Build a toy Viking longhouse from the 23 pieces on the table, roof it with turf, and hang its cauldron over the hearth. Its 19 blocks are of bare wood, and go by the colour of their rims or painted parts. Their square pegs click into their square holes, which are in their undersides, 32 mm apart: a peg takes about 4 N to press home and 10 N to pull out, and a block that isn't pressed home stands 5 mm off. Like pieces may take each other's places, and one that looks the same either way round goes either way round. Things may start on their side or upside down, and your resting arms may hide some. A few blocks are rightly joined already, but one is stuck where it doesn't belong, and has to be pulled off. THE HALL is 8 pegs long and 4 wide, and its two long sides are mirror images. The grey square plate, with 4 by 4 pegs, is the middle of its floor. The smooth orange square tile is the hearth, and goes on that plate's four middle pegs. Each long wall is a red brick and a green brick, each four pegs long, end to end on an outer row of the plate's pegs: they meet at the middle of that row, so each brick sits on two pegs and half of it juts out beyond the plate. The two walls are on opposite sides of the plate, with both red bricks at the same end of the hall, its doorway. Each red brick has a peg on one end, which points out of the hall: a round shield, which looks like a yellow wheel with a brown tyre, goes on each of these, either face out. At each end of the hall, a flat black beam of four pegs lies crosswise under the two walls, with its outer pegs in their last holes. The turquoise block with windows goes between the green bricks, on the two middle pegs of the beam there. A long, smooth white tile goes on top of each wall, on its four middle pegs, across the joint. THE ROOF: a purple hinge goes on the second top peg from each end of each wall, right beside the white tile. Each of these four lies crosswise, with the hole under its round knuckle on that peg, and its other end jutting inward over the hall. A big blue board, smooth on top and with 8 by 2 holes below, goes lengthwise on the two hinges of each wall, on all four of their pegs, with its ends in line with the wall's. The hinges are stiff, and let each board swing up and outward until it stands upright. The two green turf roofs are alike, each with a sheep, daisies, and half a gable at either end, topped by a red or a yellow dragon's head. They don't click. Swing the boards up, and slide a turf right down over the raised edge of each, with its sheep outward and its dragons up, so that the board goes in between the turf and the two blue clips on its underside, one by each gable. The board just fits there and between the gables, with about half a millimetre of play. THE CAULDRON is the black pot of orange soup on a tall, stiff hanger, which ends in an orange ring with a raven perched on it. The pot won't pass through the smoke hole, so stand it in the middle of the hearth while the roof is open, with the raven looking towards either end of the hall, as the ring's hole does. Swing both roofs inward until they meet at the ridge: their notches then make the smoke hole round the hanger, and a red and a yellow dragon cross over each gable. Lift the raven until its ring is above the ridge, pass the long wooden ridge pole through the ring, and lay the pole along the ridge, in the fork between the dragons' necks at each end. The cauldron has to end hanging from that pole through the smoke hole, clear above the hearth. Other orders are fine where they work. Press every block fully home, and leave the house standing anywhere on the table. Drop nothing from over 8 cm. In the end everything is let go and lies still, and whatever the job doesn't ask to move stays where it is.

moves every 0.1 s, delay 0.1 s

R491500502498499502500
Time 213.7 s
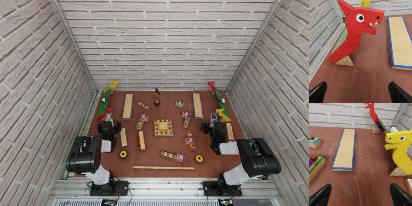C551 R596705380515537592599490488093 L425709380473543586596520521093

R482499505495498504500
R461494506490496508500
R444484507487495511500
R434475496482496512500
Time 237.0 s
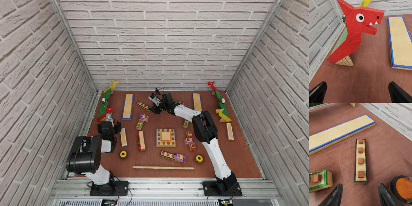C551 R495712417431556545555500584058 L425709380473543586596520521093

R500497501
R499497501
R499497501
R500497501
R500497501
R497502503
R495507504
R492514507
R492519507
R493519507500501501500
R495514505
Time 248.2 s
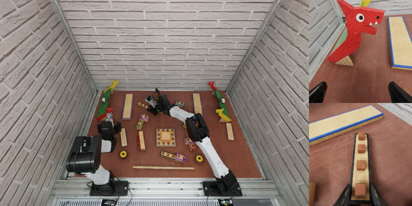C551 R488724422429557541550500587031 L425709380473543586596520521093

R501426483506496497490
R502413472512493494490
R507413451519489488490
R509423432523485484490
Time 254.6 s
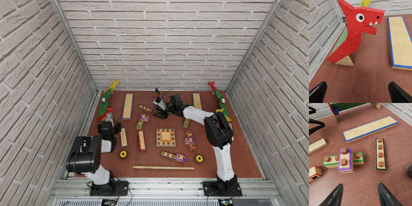C551 R501703400421555529539507592056 L425709380473543586596520521093

R482522541506510496500
R488525519501507497500
R491522510500504498500
R495514505
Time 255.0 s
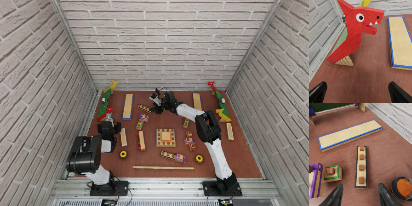C551 R496708413426555539546499589056 L425709380473543586596520521093

R496507504
R497503503
R497502501
R497503500
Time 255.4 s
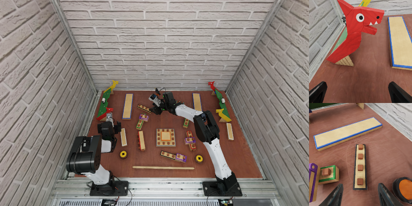C551 R495710414427555540547499588056 L425709380473543586596520521093

R498505500
R498505500
R498505500
R498505499
R498505499
R498504499
R498503499
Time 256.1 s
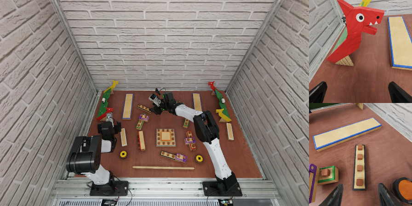C551 R495711414427555540547499588056 L425709380473543586596520521093

R498504499
R498504499
R498504499
R498503499
R498503499
R498502499
R499502500
hold
R499502500
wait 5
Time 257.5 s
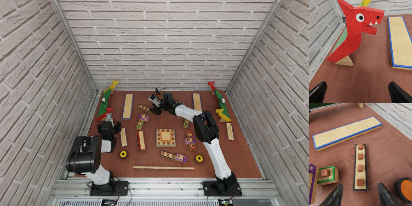C551 R494711414427555540548499588056 L425709380473543586596520521093

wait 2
R498505501
R495510503
R492517504
R491521504
R492520503
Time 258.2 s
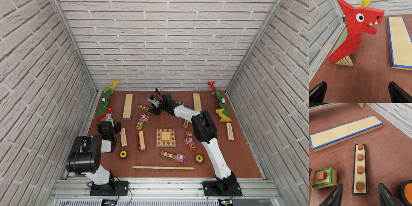C551 R493715415427555540548499588056 L425709380473543586596520521093

R494514503
R495508504
R496505504
R496505504
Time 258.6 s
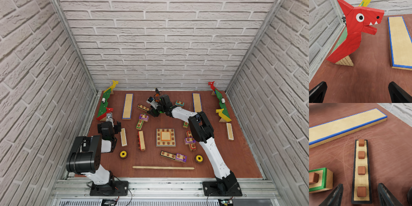C551 R491720416427556540548499588056 L425709380473543586596520521093

R496507502
R496508502
R497508501
R497506501
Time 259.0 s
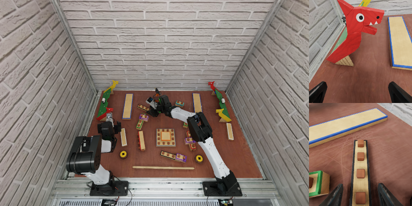C551 R489722417427555540548499588056 L425709380473543586596520521093

R499504501
hold
hold
hold
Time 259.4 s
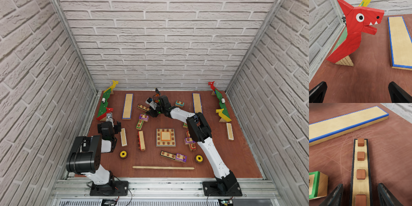C551 R489724417427555540548499588056 L425709380473543586596520521093

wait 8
R500499500499500500460
R500500500499500500460
R500500500499500500461
R501501499499500500470
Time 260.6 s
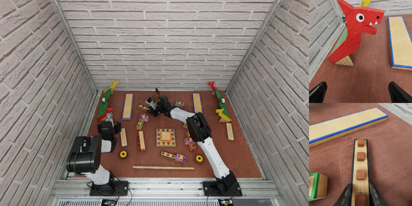C551 R488723417427555540548499588030 L425709380473543586596520521093

R501501499499500500470
R501500499499500500470
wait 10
R501496499
R501492499
R501482499
R501471499
R500455496
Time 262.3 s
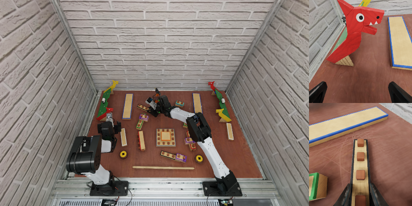C551 R489723417427555540548500588030 L425709380473543586596520521093

R500440494
R499424480503497501490
R496413468505494502490
R497415444507490502490
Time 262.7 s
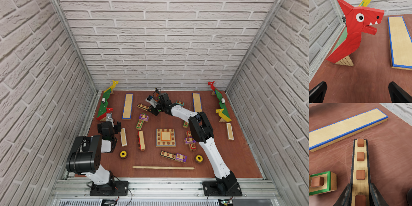C551 R490715414428559538548502588030 L425709380473543586596520521093

R498426426507487501490
R505445416505486500490
R510454417506486501490
R526459440505493502490
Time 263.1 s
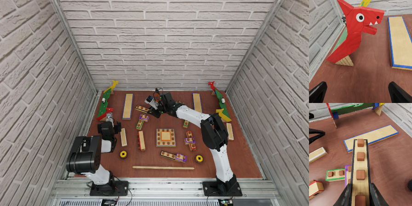C551 R491695392425559531539500592030 L425709380473543586596520521093

R538458462505498503490
R554453495503507504490
R567453516501514504490
R581456525497520503490
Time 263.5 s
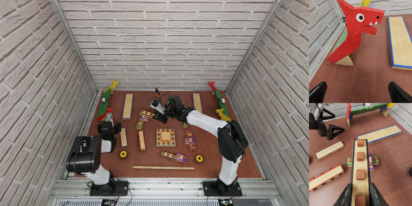C551 R502685380425557532539500592031 L425709380473543586596520521093

R586462521494523502490
R585465508492523502490
R585467501491523503490
R586468493491524503490
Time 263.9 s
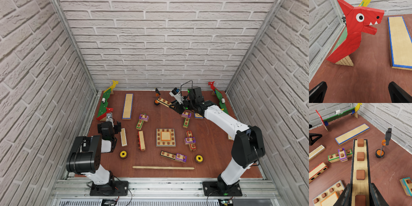C551 R530672390434557548561504579031 L425709380473543586596520521093

R587470488490525504490
R586472479490526505490
R584474473490526505490
R574488471492523505490
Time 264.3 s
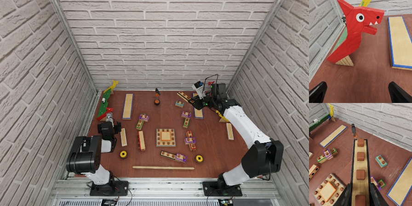C551 R559661390447558562581512558031 L425709380473543586596520521093

R564503471493519504490
R547536477496510501490
R534559484500503499490
R522574486505496497490
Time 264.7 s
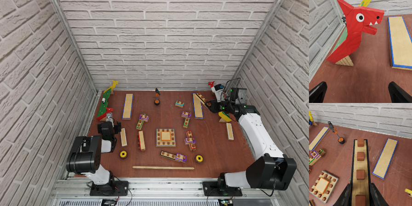C551 R580665382460562568591518537031 L425709380473543586596520521093

R517573488512492494490
R513563483518490493490
R510555480522489491490
R506547474524489491490
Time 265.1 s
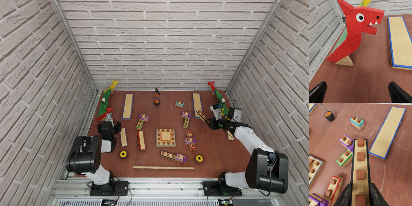C551 R587698372460567563591519538031 L425709380473543586596520521093

R503541472524489491490
R501529480523490492490
R500519489521492492490
R500509501518493494490
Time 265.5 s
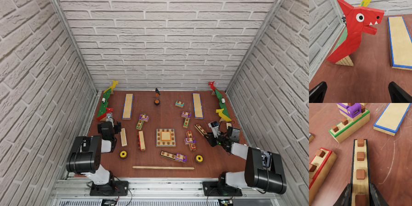C551 R588718359459563566589511545031 L425709380473543586596520521093

R500503506515495495490
R501497509512496496490
R500495506510497497490
R499495503508497498490
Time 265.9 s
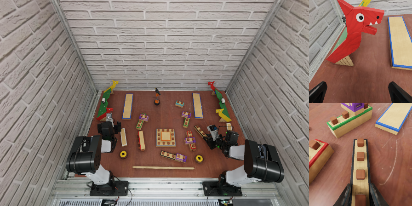C551 R588722360459558570588503548031 L425709380473543586596520521093

R498496500505497499490
R498497498504497500490
R498497497503498500490
R498498498503498500490
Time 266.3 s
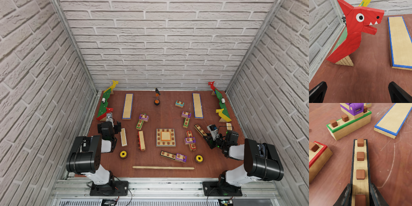C551 R588721361459556572587501549031 L425709380473543586596520521093

R498498497503498500490
R498499497503498500490
R498499496502498500490
R498499496
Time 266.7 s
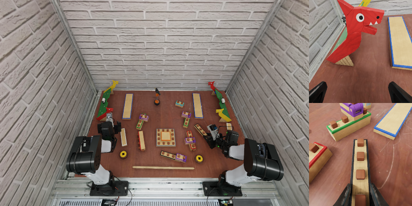C551 R588721361459556572587501549031 L425709380473543586596520521093

R498499496
R498499496
R498499496
R498499496
R498499496
R498499496
R498498498
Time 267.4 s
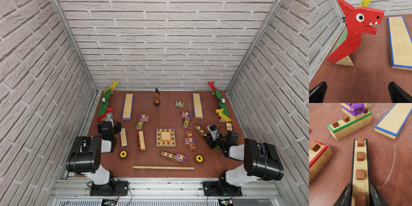C551 R588721360458556572587501549031 L425709380473543586596520521093

R499497500
R500496502
R500496502
R500496501
R500497501
R500497501
R500497501
R500497501
R500497501
R500500501
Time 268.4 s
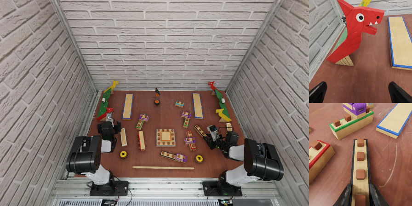C551 R587721360458556572587501550031 L425709380473543586596520521093

R500503500
R500507500
R500510499501500499490
R500507500
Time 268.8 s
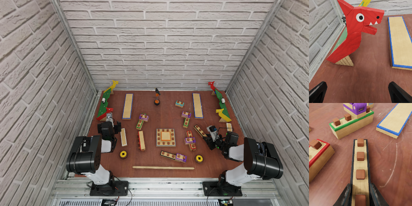C551 R587723360458555572587501550031 L425709380473543586596520521093

R501502501
R501501501501500499514
R500501501500500499514
R500502500500501499513
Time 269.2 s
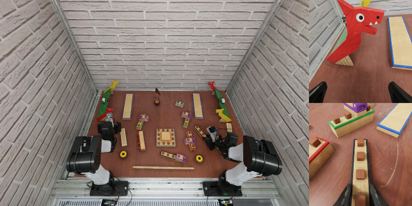C551 R587723360458554573586499550037 L425709380473543586596520521093

R500502500
R501502500
R501503500
R501503499
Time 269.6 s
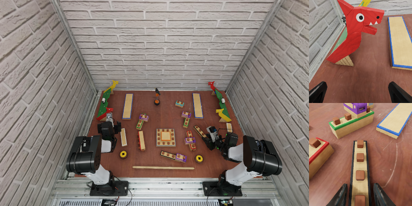C551 R587723360458554573586498550043 L425709380473543586596520521093

R501503499
R501504499
R501504499
R502500498
R503498496
R505488492
R507480489497501500500
R502475491490501503500
